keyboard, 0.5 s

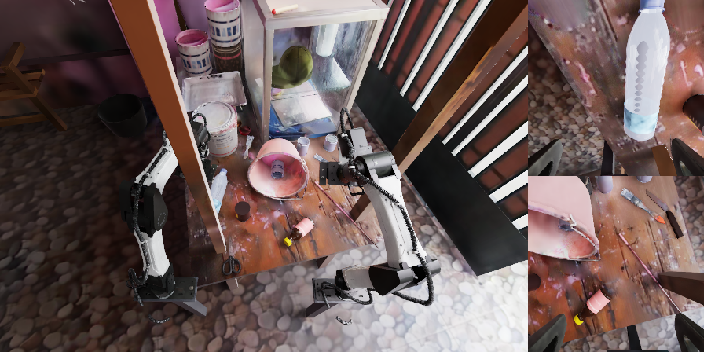R 242 672 450, -1 88 47, 100 2 -2, 94. L -230 825 537, 2 100 3, 99 -1 -16, 94. Camera 973, 1 83 56, 100 -2 0

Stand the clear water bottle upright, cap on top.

L> d24 f33 w11 k4 e1 j1
